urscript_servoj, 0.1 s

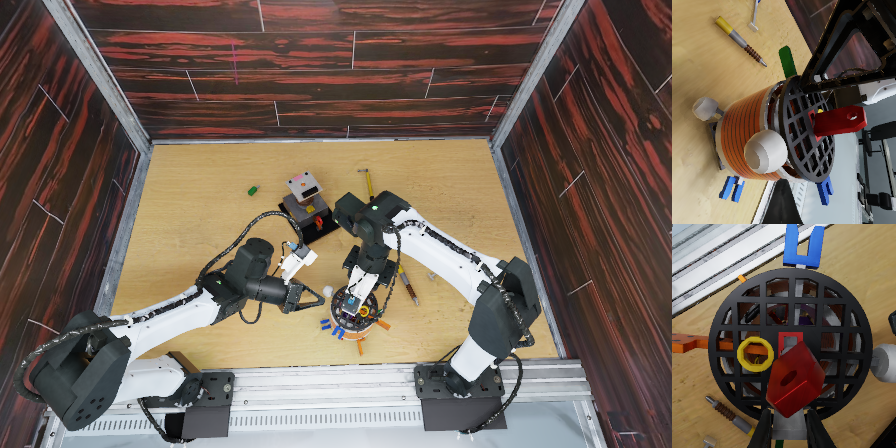R joints 42 96 83 -83 -14 -111, 178 -89 155, -24 11 -97, 47 88 -1, 22. L joints -40 75 32 4 49 -28, 158 8 139, -10 -90 -42, -54 -31 78, 0. Camera -108 -8 936, 50 -3 -86, -3 -100 1
servoj([0.7415, 1.6768, 1.4552, -1.4438, -0.2456, -1.9294]) # right
rq_move(194) # right
servoj([-0.7022, 1.3029, 0.5504, 0.0687, 0.8469, -0.4817]) # left
rq_move(255) # left

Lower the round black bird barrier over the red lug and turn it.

rq_move(196) # right
servoj([-0.6858, 1.3540, 0.5815, 0.0919, 0.8494, -0.4875]) # left
